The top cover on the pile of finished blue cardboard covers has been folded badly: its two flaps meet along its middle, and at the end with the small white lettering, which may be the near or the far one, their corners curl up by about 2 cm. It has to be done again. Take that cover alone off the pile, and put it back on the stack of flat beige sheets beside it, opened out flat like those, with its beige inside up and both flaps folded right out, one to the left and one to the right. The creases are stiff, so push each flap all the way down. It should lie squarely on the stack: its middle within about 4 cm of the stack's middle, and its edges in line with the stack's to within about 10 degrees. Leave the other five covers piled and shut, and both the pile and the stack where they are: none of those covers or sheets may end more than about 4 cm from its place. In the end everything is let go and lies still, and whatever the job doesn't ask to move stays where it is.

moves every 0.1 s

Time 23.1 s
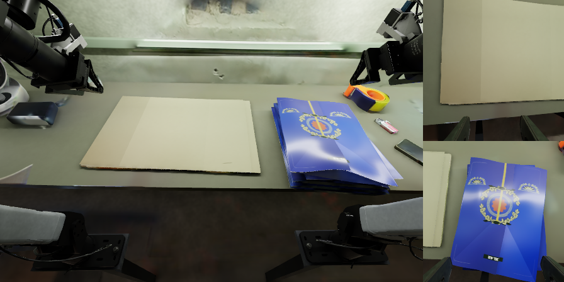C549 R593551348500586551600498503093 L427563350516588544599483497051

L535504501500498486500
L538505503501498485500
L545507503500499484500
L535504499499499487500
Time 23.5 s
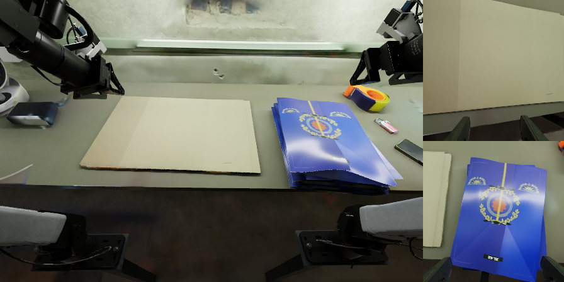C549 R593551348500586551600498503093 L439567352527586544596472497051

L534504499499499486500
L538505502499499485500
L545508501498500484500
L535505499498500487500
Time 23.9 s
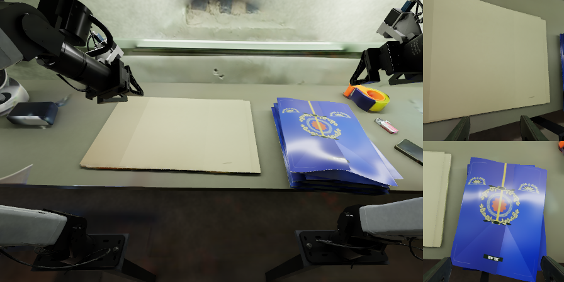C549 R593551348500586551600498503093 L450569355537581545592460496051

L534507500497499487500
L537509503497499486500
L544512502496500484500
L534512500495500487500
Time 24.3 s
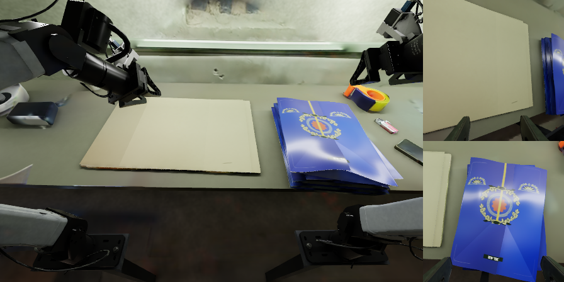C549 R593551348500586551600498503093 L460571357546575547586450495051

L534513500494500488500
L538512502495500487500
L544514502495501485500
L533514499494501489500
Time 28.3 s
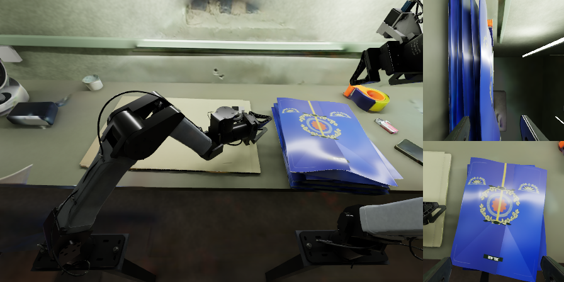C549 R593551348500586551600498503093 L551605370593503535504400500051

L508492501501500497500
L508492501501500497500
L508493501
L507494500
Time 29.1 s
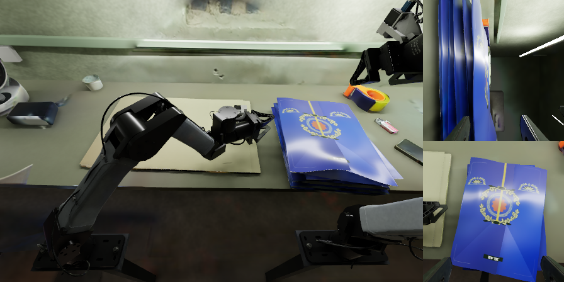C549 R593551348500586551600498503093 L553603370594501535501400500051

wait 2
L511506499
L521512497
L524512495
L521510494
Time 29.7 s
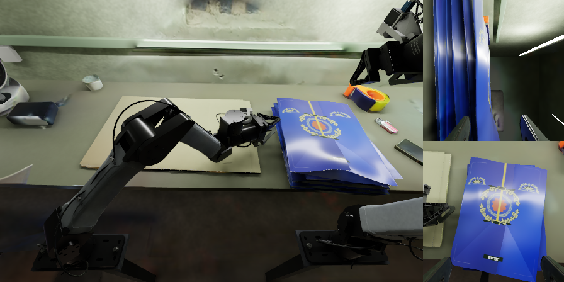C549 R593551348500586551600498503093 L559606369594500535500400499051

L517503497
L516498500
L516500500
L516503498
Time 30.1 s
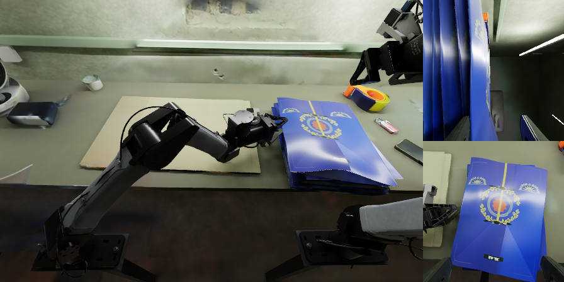C549 R593551348500586551600498503093 L564605369594499535500400499051

L511504499
L505503499
L501503501
L500503501
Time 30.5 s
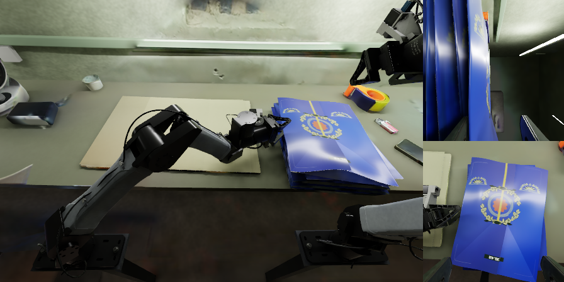C549 R593551348500586551600498503093 L567605369594499535500400499051

L500503500500500501460
L500503500499500501460
L500502500500500501471
L500500500500500500488
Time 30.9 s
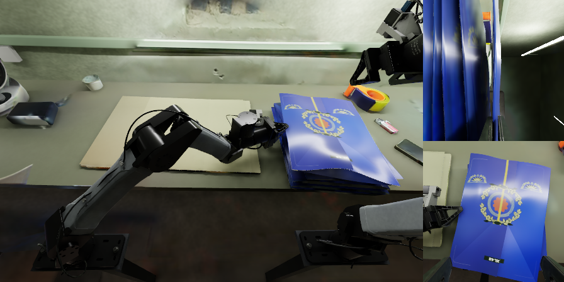C549 R593551348500586551600498503093 L567606369594501535501400500007

L500498500501500500494
L500497500501500500494
L500497500501500499494
L500497500
L500497500
L500497500
L500497500
L497487500
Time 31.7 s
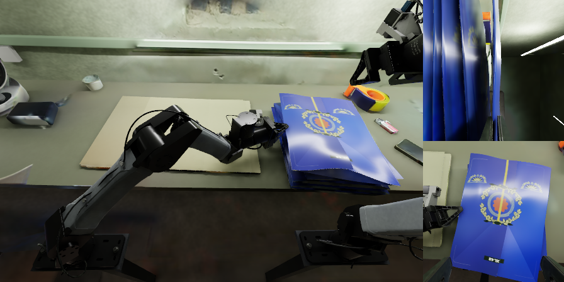C549 R593551348500586551600498503093 L567606369594501535501400499006

L495477501
L492467501
L490455501
L491452501
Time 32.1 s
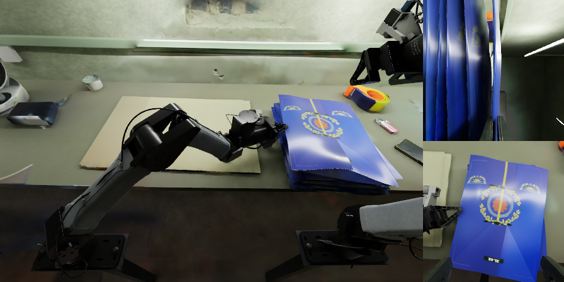C549 R593551348500586551600498503093 L567605369593503535503400501006

L492456501503501497495
L493469501
L493480500
L494482500
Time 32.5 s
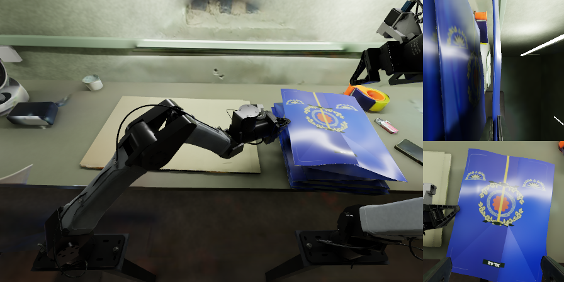C549 R593551348500586551600498503093 L567600369594502535502400500006

L494481499
L495481500
L496483501
L496491502
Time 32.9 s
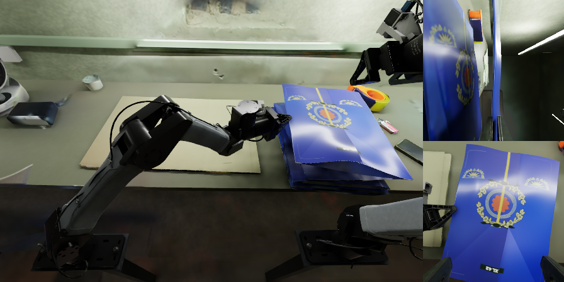C549 R593551348500586551600498503093 L566595368594500534500400498006

L497500503
L498506502
L500506501
L500505500
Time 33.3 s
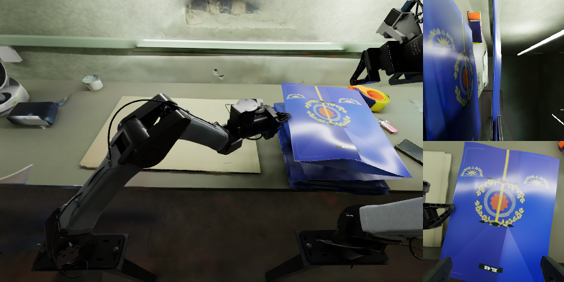C549 R593551348500586551600498503093 L565594368594500535501400499006

L501504499
L501505500
L500504500
L501504500
L501504500
L501504500
L486504501
L471504503499499501495
L459500506499498501495
L455484509502497498495
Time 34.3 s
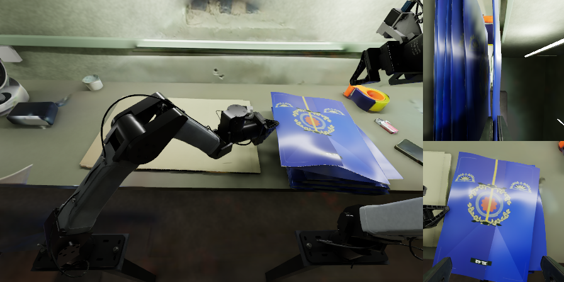C549 R593551348500586551600498503093 L558603368593506535506400503006

L456472508504498496495
L458473506504499497495
L459480504503500498495
L458486503502500499495
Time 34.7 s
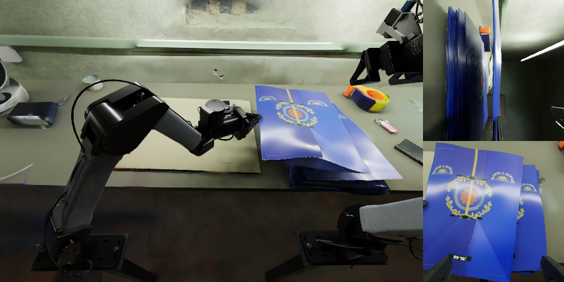C549 R593551348500586551600498503093 L540599372592505539504400501006

L458488503
R491502501500499500500 L458487503502500499495
R481504501500498500500 L459485503503500499495
R475507502500498500500 L459485502503500499495
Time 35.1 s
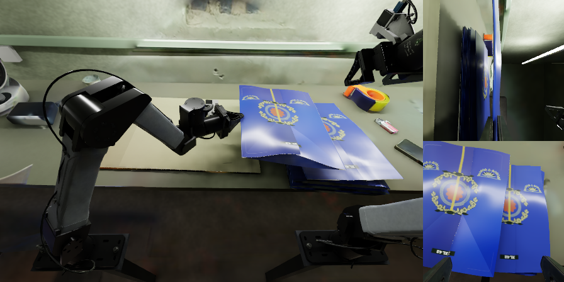C549 R590552348498586551600499506093 L527599373591506541506400502006

R475507501501499500500 L459486502503500499495
R476506500 L459487502503500499495
R476506499501501500500 L459488503
R477506499501501501500 L459489502503501499495
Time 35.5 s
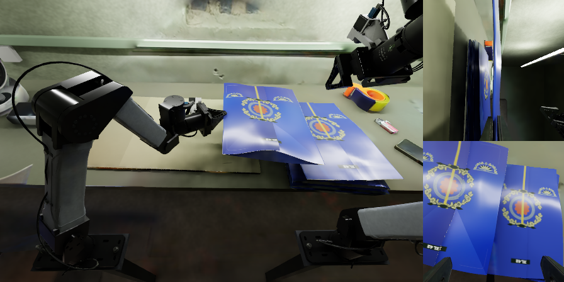C549 R579555349495586551599499511093 L510598376590506544506400502006

R478506500 L459489502
R477506500501501500500 L459490501502501500495
R477506500 L460491500
R477506501501501500500 L460492500503501500495
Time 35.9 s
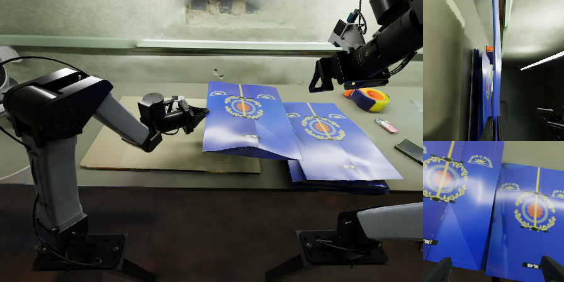C549 R569557349493586551599499515093 L495597378589507546507400502006

R478506501 L460494500503502500495
R478507502501501500500 L460496500503502501495
R477509503 L461497500503502501495
R477511504500501500500 L462497499503503501495
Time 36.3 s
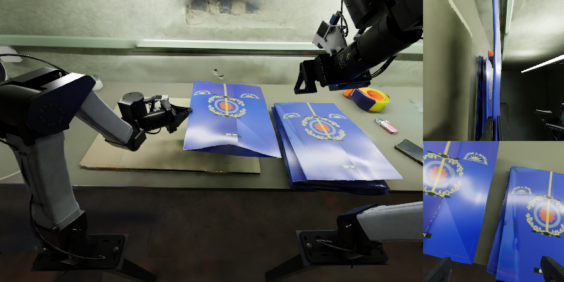C549 R560558349491585552598500518093 L480598380588508547508400503006

R477512504 L462500499503503501495
R477512504499501499500 L462502499503503501495
R476511504 L463504498503503501495
R476511504500501499500 L463506498503504502495
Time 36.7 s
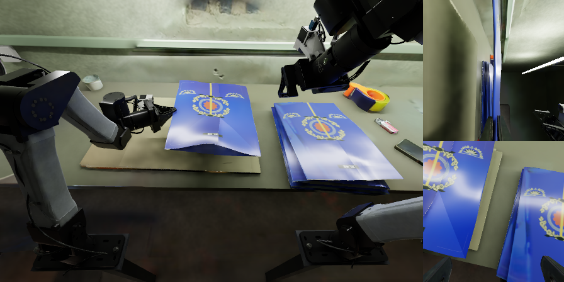C549 R552560350489585551598500521093 L467599381587508548509400501006

R476510504500501500500 L463510498502504502495
R477509504500500500500 L463515498501504503495
R477510504 L464518499500504503495
R475510504500500499500 L464521500499505503495
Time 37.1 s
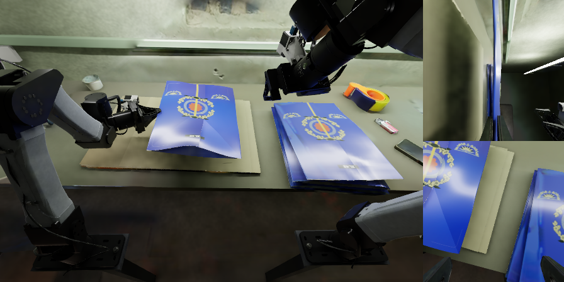C549 R543563350487585551597500524093 L453601382587510549511401500006

R475508505 L463520502500505502495
R475506505502500500500 L463516505503505502495
R474504506 L463514506504505502495
R474502506503500501500 L463514505504505503495
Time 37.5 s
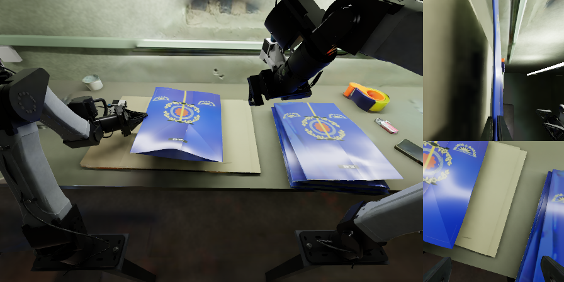C549 R533567350486586549596500527093 L438608383587514548513401505006

R469503507502499500500 L477513504505505505495
R464502508503499501500 L490510503508505507495
R459501508504498502500 L500506502508505506495
R459502508503499502500 L502504502507504503495
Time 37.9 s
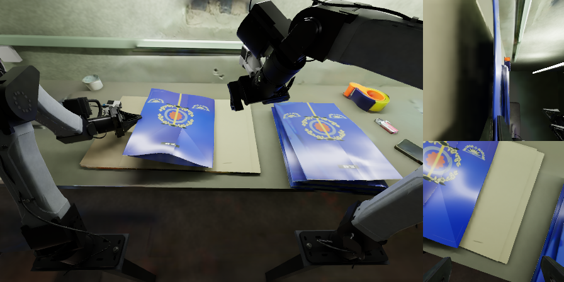C549 R521571351484586548595500532093 L433611383587517547519402501006

R459501508503499502500 L506506501503503508540
R458502509504499502500 L509508501501502513540
R458502508504498502500 L510503505506501519539
R460501508503498502500 L510491512514502523516
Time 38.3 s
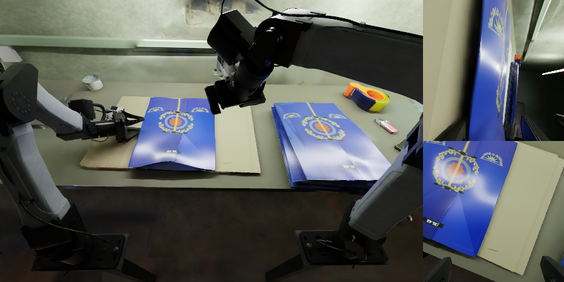C549 R509574352482586548593500536093 L435617380585527544525404512052

R472499507503500502500 L508488513514502519507
R475498507503500502500 L497491512512502514500
R477496506504500502500 L490493511508501509500
R475497506504500502500 L487491510508501506500
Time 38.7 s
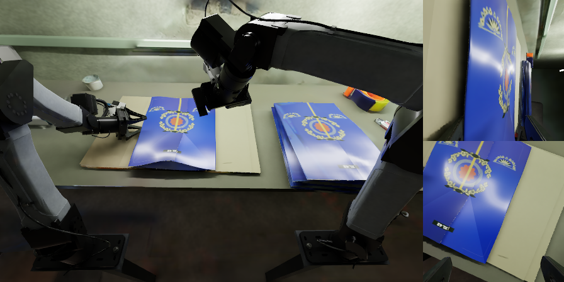C549 R500576353480586548592500539093 L436616381582537544539408505059

R478498505503500501500 L486489510508501505500
R485497506 L488490510506500504500
R492495505503501501500 L489489510506501503500
R496494504503502501500 L490489509506501503500
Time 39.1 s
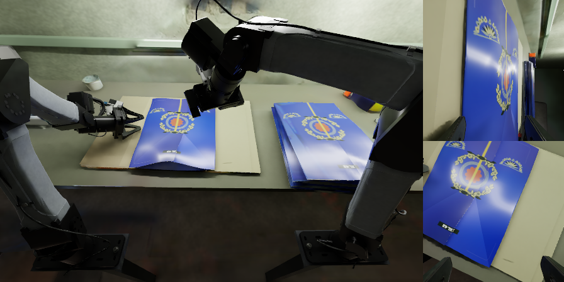C549 R496577353479586548592500540093 L433616381581539544542409504059

R496494504503502501500 L488490509506501503500
R496494504503501501500 L489491507505501502500
R496494504502501502500 L489491508505501502500
R496495503 L489491507505501502500
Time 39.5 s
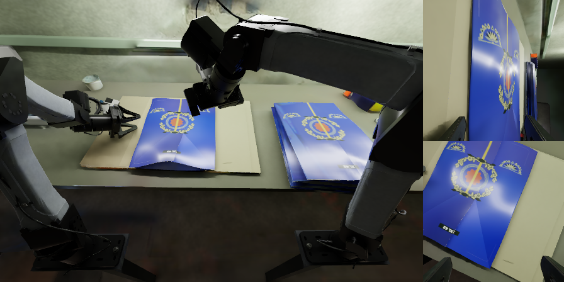C549 R496576354479585549592500539093 L430615381580540545543410503059

R497497502 L492492507505501501500
R498499501 L495493507504501501500
L497493506503501500500
L498493506503501500500
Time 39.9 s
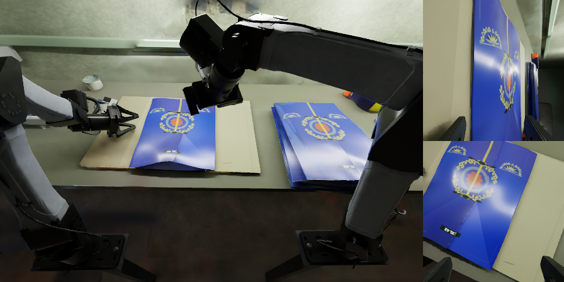C549 R495575354479584549592501539093 L428615382579540545544410502059

L498493506503501500500
L498493506503501500500
L498495505
L499498502
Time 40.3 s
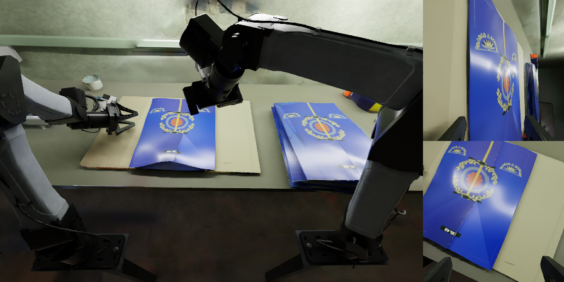C549 R495575354479584549592501539093 L428613383580539546545411499059

hold
hold
hold
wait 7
R498508504502493501500 L500493500502501507491
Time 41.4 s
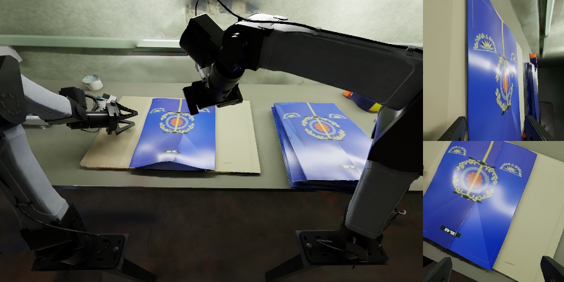C549 R494575355477583551592502539093 L428613383580539545545410499057

R497515508503485502500 L500485500504502515491
R502527506502478500500 L499475503509503522495
R508528504501475499500 L497464506515504528500
R508521504503473500500 L500460507517505530500
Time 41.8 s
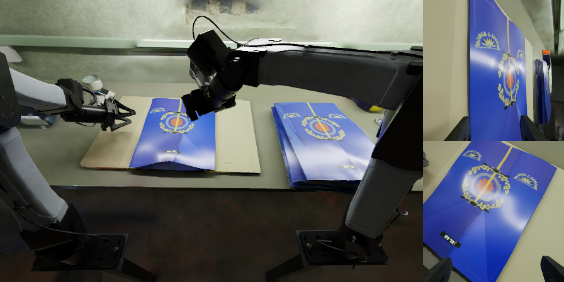C549 R491583359465580549584503554093 L427609382573552544558419498051

R506517502503472501500 L502464505516506530500
R504518501503471501500 L504474499514505530500
R503520500503471502500 L505481494513504530500
R502522500503470502500 L508488487512504530500
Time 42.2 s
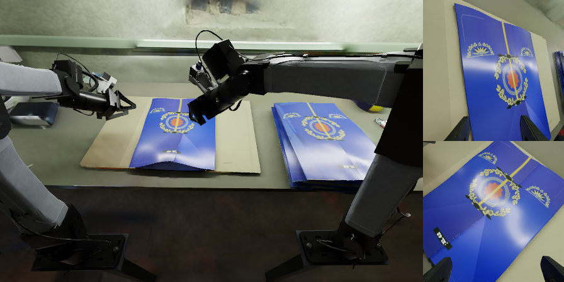C549 R490589364451575544568502573093 L429601382560564547578439484051

R502524499503470502500 L510495480510504530500
R501528499503470501500 L512505474508503529500
R500535499501470501500 L511509473507502529500
R500540498500469500500 L509509473507501529500
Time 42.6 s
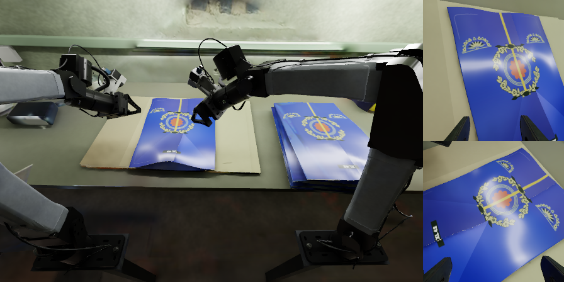C549 R489593367438571534547499588093 L435600375545574550589463475051

R500540498501469501500 L507507474508501529500
R501542495501477501500 L505506477508500527500
R501544492500485502500 L502506480507500524500
R504550488498491500500 L501506481506499522500
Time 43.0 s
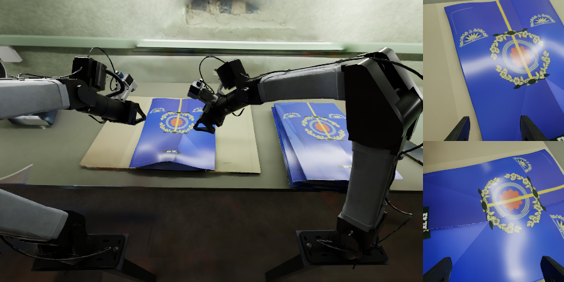C549 R487603369430567525530496595093 L439601369529579554594487469051

R507543487495494498500 L497506486504498516500
R509542488494496498500 L500505484506499518500
R508538491496497499500 L503505480507499522500
R508536491496497499500 L507505474508501526500
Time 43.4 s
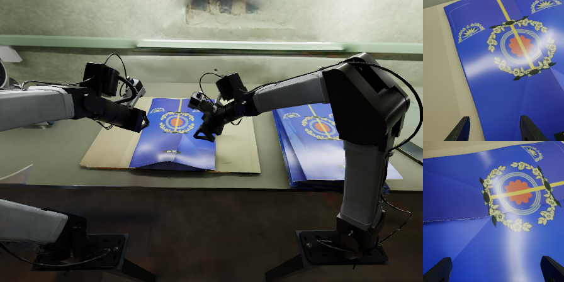C549 R487613369430567523527496596093 L443603364517580557594504465051

R510536489494498498500 L505503474509500528500
R510530490495498498500 L500503475510499528500
R509527490496498498500 L499503476511498529500
R509522491496498499500 L497503476511497529500
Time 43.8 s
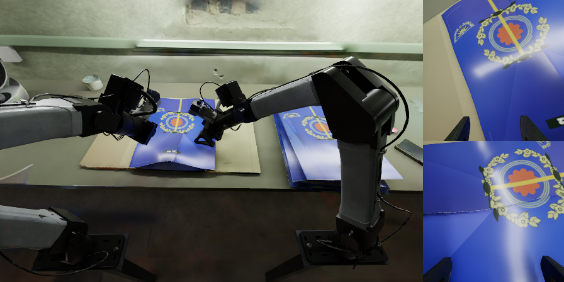C549 R487618369430568522527496596093 L449604356501578563587530460051

R510519490495498498500 L497502476511497529500
R510516490495498498500 L495500476512497529500
R509515491496498499500 L495500477513497528500
R509515491496498499500 L495500477513496528500
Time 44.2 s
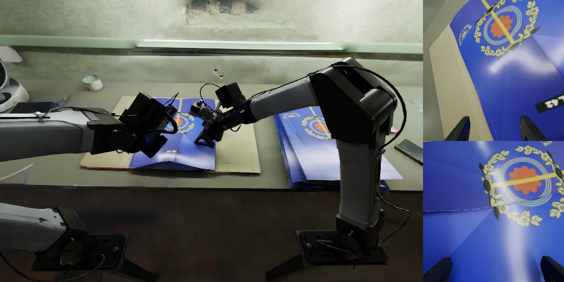C549 R487619369430568522527496596093 L453605350487571569574553459051

R510515491495498498500 L495502477513496528500
R508511493496498499500 L496502478513496527500
R506508495 L498498480515497526500
R505508495 L501494481517497524500
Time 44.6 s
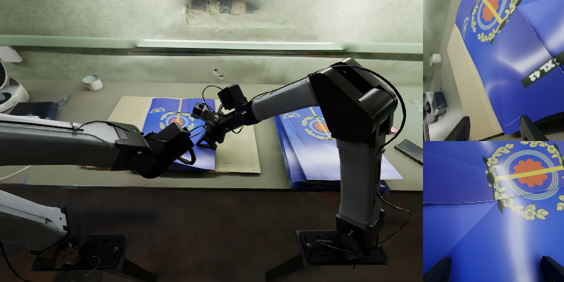C549 R489621367429568519525499597093 L455609341469562572552575458051

R504507496 L507488484519499521500
R503507497 L512484486521500518500
R503506498 L516483487522501516500
R503506498 L517490488522502512500
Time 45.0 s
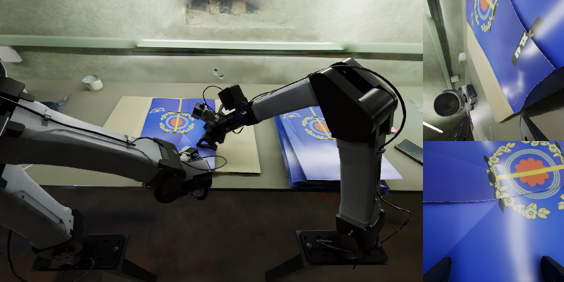C549 R489621367429568518525500597093 L455610333454544577522590461051

R502506498 L519497489521503507500
R502505498 L516497495518503500500
R502505498 L513501499516503494500
R502505498 L510503501513503493500
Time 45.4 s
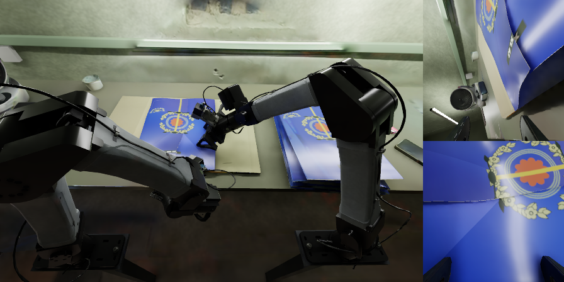C549 R489621367429568518525500597093 L458612330450531581510595471051

R502505498 L508506500510504496500
R502505498 L508506500508504497500
R502505498 L507504500507504498500
R502504498 L506504500507504499500
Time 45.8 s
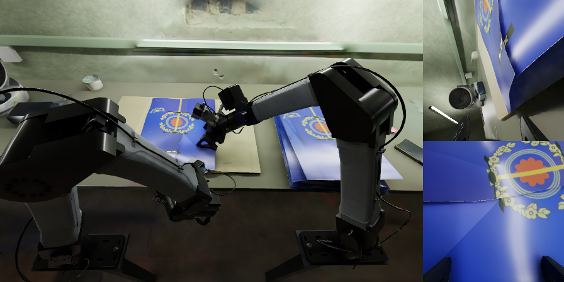C549 R489621367429568518525500597093 L459616330449528581511596473051

R502504498 L507504500507505499500
R502505498 L507504500507505498500
R501504498 L507503499507505499500
R502504498 L505500499506505499500
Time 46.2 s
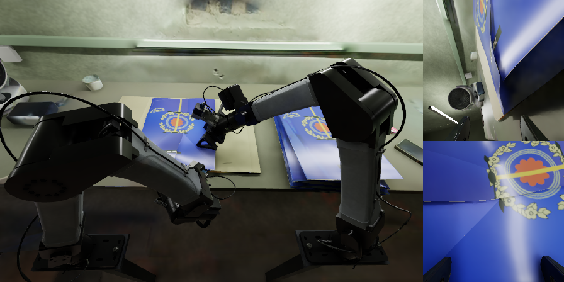C549 R489621367429568518525500597093 L459619330449527582511596474051

R501504498 L505497500506504499500
R501504498 L505495501506504498500
R501504498 L505495500506504498500
R501504498 L505495500506505499500
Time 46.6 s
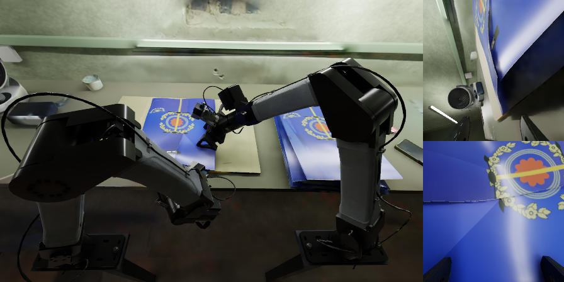C549 R489621367429568518525500597093 L459619330450527582511596475051

R502504498 L505495501506505499500
R501504498 L504496501505504500500
R501504498 L501498500503502500500
R501504498
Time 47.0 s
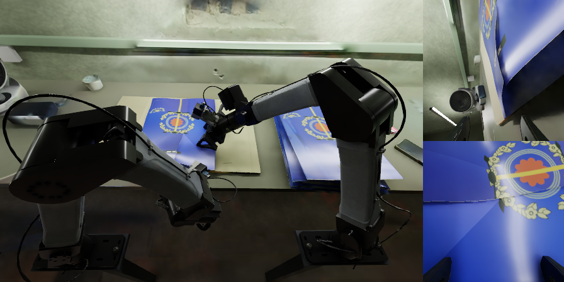C549 R489621367429568518525500597093 L461618330453524585512597479051

R501504498
R501504498 L498501499
R501504498 L497501499
R501504498 L497501499
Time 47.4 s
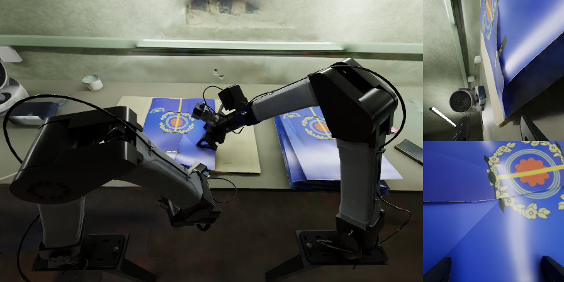C549 R489621367429568518525500597093 L461618330453524585512597480051

R501504498 L497501499
R501504498 L498500500
R501504498
R501504498
R501504498
R501506498 L501499503
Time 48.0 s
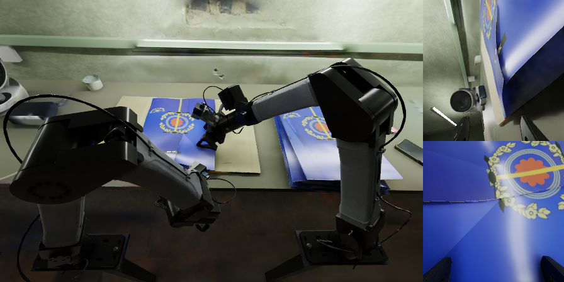C549 R489621367429568518525500597093 L461618330453523585511597480051

R501508498 L503499505
R502509498 L503499508
R502508498 L503498510
R502508498 L502497512
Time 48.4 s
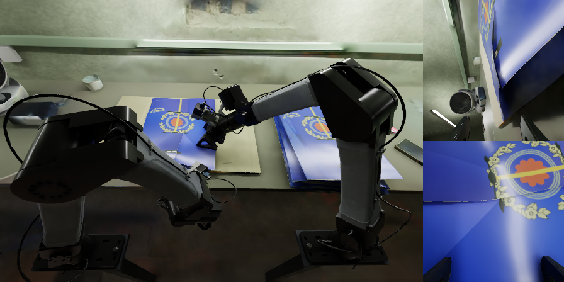C549 R489621367428567518525500597093 L462619331454524585511597479051

R502508497 L500495513
R502508498 L500494513
R502508498 L499492513
R502508498 L499491513
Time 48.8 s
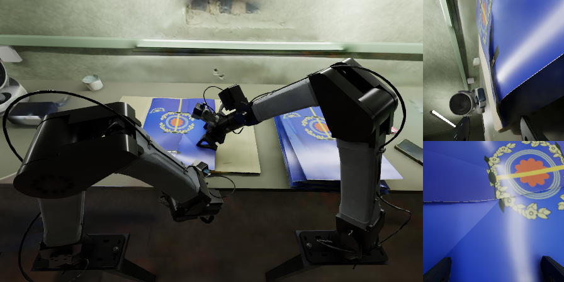C549 R489621367428567518525500597093 L462620334453524585510597478051

R502508498 L499490513
R502508498 L499490513
R502508498 L499490513
R502508498 L499490513
